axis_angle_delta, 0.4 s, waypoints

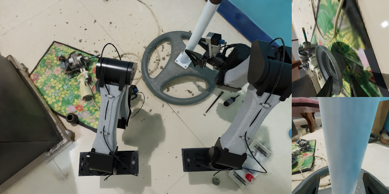R 447 -154 224, 65 76 -9, 76 -65 0, 70. L 310 213 35, 66 43 -62, -53 -32 -78, 30. Camera 60 64 859, 26 -3 -96, -4 -100 2

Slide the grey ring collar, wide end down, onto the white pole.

right position: 0.1 -0.1 0.0; rotation: -0.25 0.18 -0.95 0.5; gripper: 3.0
left position: 0.1 -0.1 -0.1; rotation: -0.82 0.08 -0.56 0.6; gripper: 0.0
